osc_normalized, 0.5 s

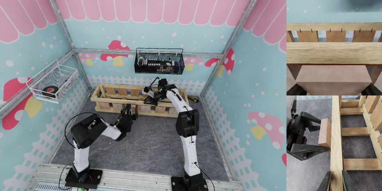R 458 -23 179, 0 82 -58, 100 -1 -1, 19. L 427 85 130, 100 1 -8, 1 -100 0, 77. Camera -105 -41 824, 70 4 -72, 7 -100 1

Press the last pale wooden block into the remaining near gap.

[0.000, 0.000, 0.000, 0.000, 0.000, 0.000, 1.00, 0.037, 0.012, -0.152, 0.058, 0.116, 0.018, 0.23]
